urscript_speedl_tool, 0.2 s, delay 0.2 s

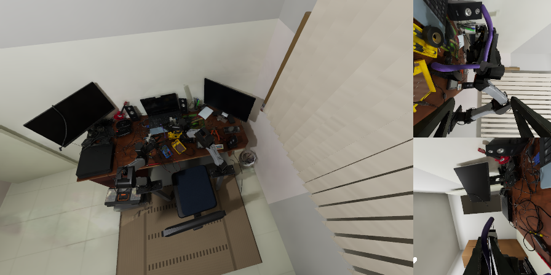R -378 1017 710, -100 -9 5, -9 99 -14, 14. L -366 1024 590, 72 1 69, -1 -100 3, 92. Camera 1239, 0 86 51, 100 1 0

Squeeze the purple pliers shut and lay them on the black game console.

speedl(in_tool([0.000, 0.000, 0.000, 0.00, 0.00, 0.00]), a=5) # right
rq_move(255) # right
speedl(in_tool([0.086, -0.001, 0.064, 0.04, 0.02, 0.06]), a=5) # left
rq_move(29) # left
